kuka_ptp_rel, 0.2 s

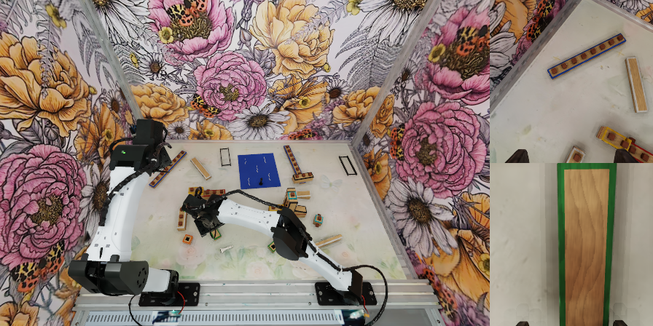R joints 67 146 132 -62 7 33, 239 191 27, 21 17 -96, 54 -84 -3, 54. L joints -2 81 98 -70 -23 -29, 337 356 316, 57 35 -74, 55 -83 3, 55. Camera -124 54 866, 64 -1 -77, -1 -100 1

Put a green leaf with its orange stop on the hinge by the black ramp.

R: PTP_REL {A1 -0.05, A2 0.18, A3 0.32, A4 -0.31, A5 -0.05, A6 -0.04}
L: PTP_REL {A1 -0.17, A2 0.05, A3 -0.02, A4 0.10, A5 -0.16, A6 -0.10}
L: GRIP(55.0)
